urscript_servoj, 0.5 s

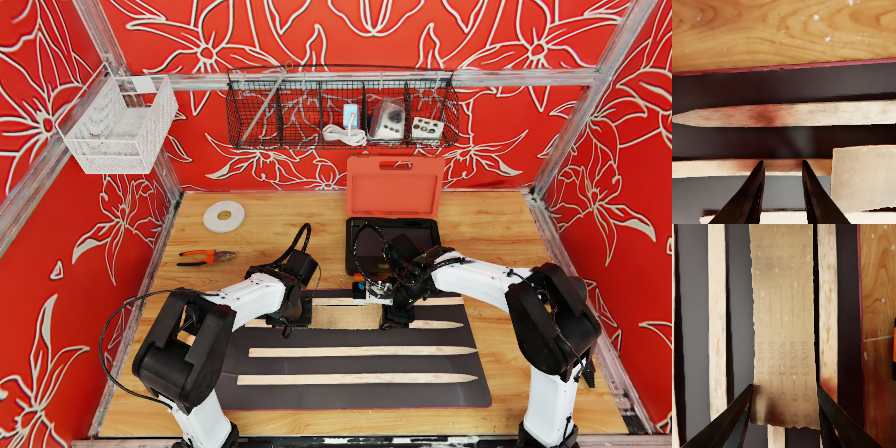R joints 35 111 73 -39 -19 -51, 298 -38 37, 0 38 -92, 100 -5 -2, 58. L joints -26 98 54 -35 -5 -23, 295 179 20, 20 0 -98, -2 -100 0, 37. Camera -124 69 875, 65 0 -76, -1 -100 -1
servoj([0.6060, 1.9369, 1.2705, -0.6812, -0.3294, -0.8913]) # right
rq_move(102) # right
servoj([-0.4462, 1.7098, 0.9387, -0.6128, -0.0937, -0.4086]) # left
rq_move(157) # left

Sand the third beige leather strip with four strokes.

servoj([0.5171, 1.8861, 1.1434, -0.6517, -0.3659, -0.9972]) # right
rq_move(143) # right
servoj([-0.4474, 1.7224, 0.9057, -0.5846, -0.0948, -0.4078]) # left
